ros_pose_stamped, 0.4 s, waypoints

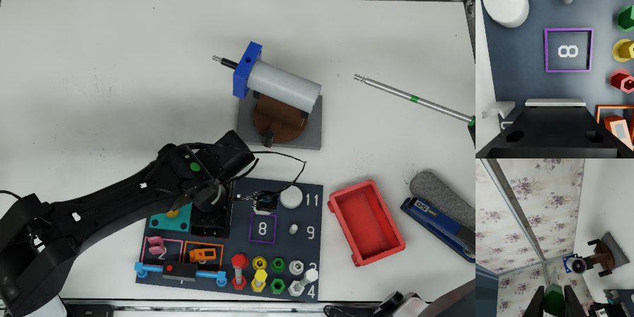R 313 -425 243, 85 50 -18, -26 10 -96, 18. L 211 -2 65, 0 -24 -97, -100 9 -2, 79. Camera -23 -23 990, 34 0 -94, 1 -100 1
right_pose: {position: {x: 0.3130, y: -0.4250, z: 0.2429}, orientation: {x: -0.620, y: 0.452, z: -0.252, w: 0.590}}
right_gripper: {position: 0.0178}
left_pose: {position: {x: 0.2111, y: -0.0016, z: 0.0648}, orientation: {x: 0.669, y: -0.733, z: 0.090, w: 0.082}}
left_gripper: {position: 0.0790}

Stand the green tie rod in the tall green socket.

right_pose: {position: {x: 0.3132, y: -0.4251, z: 0.2427}, orientation: {x: -0.620, y: 0.453, z: -0.251, w: 0.590}}
right_gripper: {position: 0.0000}
left_pose: {position: {x: 0.2103, y: 0.0016, z: 0.0645}, orientation: {x: 0.666, y: -0.728, z: 0.118, w: 0.116}}
left_gripper: {position: 0.0378}
